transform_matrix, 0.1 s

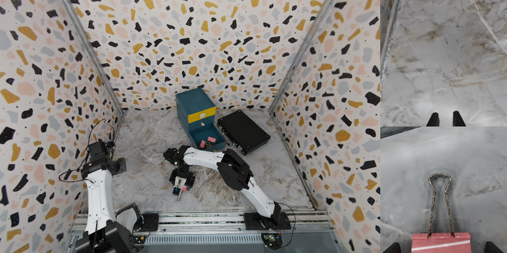R 166 99 22, -36 10 -93, 27 96 0, 74. L 214 398 163, 44 12 -89, 26 -96 0, 11. Camera -123 51 877, 64 0 -77, -1 -100 -1
right matrix: -0.894 0.273 -0.355 0.166 0.253 0.962 0.103 0.099 0.370 0.002 -0.929 0.022; gripper: 0.074
left matrix: 0.860 0.262 0.437 0.214 0.233 -0.965 0.120 0.398 0.454 -0.001 -0.891 0.163; gripper: 0.011

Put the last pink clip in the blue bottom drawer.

right matrix: -0.895 0.267 -0.356 0.166 0.249 0.964 0.096 0.097 0.369 -0.003 -0.930 0.021; gripper: 0.070
left matrix: 0.860 0.262 0.439 0.214 0.232 -0.965 0.120 0.398 0.455 -0.001 -0.891 0.163; gripper: 0.010
